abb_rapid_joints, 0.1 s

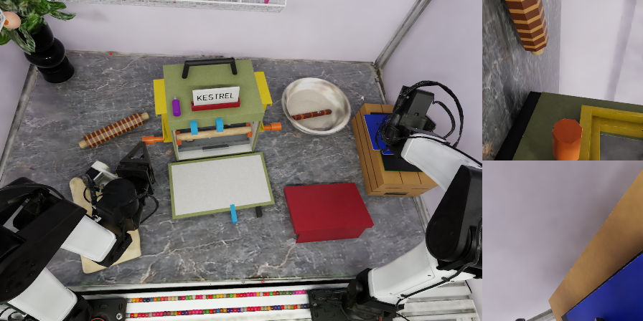R joints -15 101 61 0 38 117, 409 -522 129, 40 -76 -51, -27 44 -86, 40. L joints -29 103 14 78 -25 -95, 355 187 83, 98 -6 -19, 19 1 98, 40. Camera 12 22 734, 44 -10 -89, -5 -99 9
T_ROB_R: MoveAbsJ [-15.0,100.5,60.6,-0.1,38.4,116.8], vmax, fine, tool0;
T_ROB_R: g_MoveTo 40.0;
T_ROB_L: MoveAbsJ [-29.2,102.9,14.1,78.1,-25.0,-95.4], vmax, fine, tool0;
T_ROB_L: g_MoveTo 40.5;

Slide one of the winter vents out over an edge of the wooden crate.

T_ROB_R: MoveAbsJ [-13.1,100.5,60.7,-0.1,36.1,117.0], vmax, fine, tool0;
T_ROB_R: g_MoveTo 40.2;
T_ROB_L: g_MoveTo 40.4;
